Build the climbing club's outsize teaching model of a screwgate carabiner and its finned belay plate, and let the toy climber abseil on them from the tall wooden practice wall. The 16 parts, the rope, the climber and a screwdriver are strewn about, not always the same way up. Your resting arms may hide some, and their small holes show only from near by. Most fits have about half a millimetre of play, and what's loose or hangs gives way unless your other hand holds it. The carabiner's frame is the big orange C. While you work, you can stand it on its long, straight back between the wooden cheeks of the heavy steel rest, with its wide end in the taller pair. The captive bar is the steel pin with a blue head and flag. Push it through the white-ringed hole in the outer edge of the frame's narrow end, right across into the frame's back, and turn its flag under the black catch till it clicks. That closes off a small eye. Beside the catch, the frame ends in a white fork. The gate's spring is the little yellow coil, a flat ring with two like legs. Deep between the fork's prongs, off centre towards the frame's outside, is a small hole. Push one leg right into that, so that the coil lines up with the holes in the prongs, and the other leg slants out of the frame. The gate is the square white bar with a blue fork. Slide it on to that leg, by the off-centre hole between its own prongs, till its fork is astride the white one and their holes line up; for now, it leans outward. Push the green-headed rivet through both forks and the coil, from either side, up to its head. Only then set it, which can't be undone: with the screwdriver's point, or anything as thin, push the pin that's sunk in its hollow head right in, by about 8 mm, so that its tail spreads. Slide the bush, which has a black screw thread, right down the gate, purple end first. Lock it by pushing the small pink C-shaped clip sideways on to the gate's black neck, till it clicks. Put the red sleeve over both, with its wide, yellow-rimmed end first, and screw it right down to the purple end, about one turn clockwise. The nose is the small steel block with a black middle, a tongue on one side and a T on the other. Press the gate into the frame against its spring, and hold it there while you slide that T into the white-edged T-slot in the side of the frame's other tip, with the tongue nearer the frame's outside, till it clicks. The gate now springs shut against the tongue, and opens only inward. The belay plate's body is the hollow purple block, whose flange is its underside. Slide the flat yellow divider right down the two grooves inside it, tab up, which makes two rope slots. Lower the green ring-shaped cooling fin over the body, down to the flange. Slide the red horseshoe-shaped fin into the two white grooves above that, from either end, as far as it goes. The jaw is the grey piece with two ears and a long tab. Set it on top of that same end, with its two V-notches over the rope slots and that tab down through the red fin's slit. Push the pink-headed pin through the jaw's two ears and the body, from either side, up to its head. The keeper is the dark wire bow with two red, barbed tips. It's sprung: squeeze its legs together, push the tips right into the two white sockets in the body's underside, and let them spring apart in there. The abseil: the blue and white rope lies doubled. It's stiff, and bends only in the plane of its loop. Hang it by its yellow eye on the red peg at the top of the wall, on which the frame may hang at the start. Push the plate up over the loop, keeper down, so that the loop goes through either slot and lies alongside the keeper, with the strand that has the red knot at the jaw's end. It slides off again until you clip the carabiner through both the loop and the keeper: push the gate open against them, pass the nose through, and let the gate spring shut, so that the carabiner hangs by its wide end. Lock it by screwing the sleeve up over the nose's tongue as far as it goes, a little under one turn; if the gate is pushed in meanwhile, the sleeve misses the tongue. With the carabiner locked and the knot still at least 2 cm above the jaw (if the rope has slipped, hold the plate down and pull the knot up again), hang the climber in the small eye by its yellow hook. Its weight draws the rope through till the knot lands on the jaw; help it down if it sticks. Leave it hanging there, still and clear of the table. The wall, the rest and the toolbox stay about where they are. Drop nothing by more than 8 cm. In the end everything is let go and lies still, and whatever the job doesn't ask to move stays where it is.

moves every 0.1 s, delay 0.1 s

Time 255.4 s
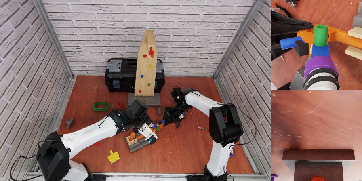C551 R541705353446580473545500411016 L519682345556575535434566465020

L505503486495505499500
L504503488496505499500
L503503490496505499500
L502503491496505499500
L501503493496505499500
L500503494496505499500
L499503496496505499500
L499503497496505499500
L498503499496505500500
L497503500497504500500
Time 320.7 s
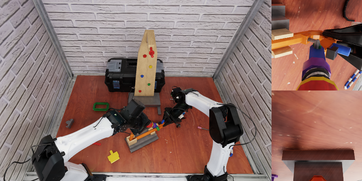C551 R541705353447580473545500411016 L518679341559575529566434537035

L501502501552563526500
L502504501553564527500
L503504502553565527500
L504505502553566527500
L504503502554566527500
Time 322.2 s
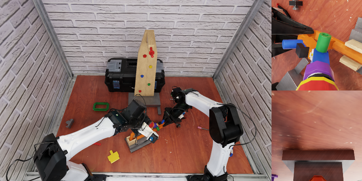C551 R541705353447580473545500411016 L518681342559575531438566457035

L503504500512517506500
L503503500505509503500
L500500500500500500500
L500500500500500500500
hold
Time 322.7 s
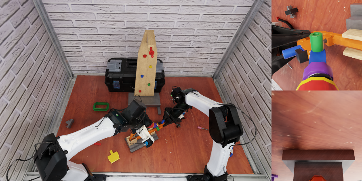C551 R541705353447580473545500411016 L518681342559575531428565479035

hold
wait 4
L500500499499500501514
L500501498498501502508
L501500498485485495500
L501499498473469488500
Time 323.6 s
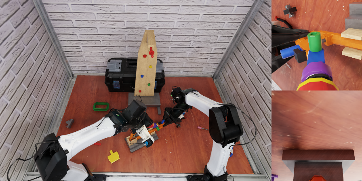C551 R541705353447580473545500411016 L518681343558576531427565477045

L501496498463455481500
L501495497458448478500
L501495497455445476500
L500495497454443476500
L500495498453442475500
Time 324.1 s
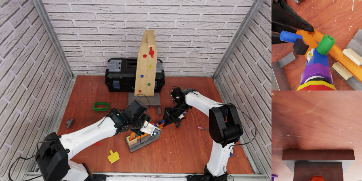C551 R541705353447580473545500411016 L518682342557576531468555423043

L500495498452441475500
L500495498452441475500
L500495498452441475500
L501494498453441475500
L501494498453441475500
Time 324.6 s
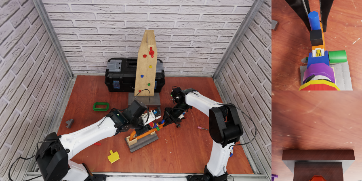C551 R541705353447580473545500411016 L518682342557577530542505409043

L501494499453441475500
L501494499453441475500
L501494499453441475500
L501494499453441475500
L501494499453441475500
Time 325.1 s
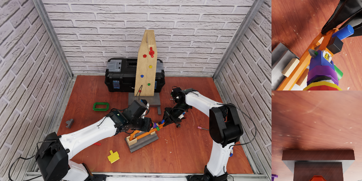C551 R541705353447580473545500411016 L518682342556577530582451470043

L501495498453441475500
L501495498453441475500
L501495498453441475500
L501495498466458482495
L501495498478474488495
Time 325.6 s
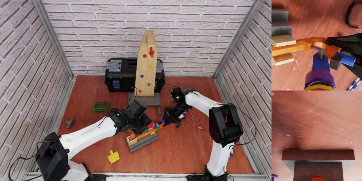C551 R541705353447580473545500411016 L518682343557577530556437554042

L501495498488487494494
L501495498493494497494
L501495498496497498494
L500496498497499499494
L500497498498500499495
